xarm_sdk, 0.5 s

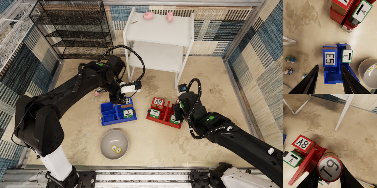R 307 -179 125, 69 5 -72, 18 -98 10, 43. L 349 97 124, 8 -26 -96, -98 -19 -3, 52. Camera -2 0 744, 52 1 -86, 0 -100 -1
right.set_servo_cartesian([307.0, -179.3, 125.3, 171.8, -43.1, 16.3])
right.set_gripper_position(392)
left.set_servo_cartesian([349.3, 96.6, 123.6, -178.2, -15.7, -79.5])
left.set_gripper_position(472)

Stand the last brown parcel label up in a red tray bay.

right.set_servo_cartesian([307.8, -177.3, 117.2, 171.2, -42.2, 16.4])
right.set_gripper_position(292)
left.set_servo_cartesian([349.4, 96.6, 123.8, -178.1, -15.7, -79.5])
left.set_gripper_position(465)
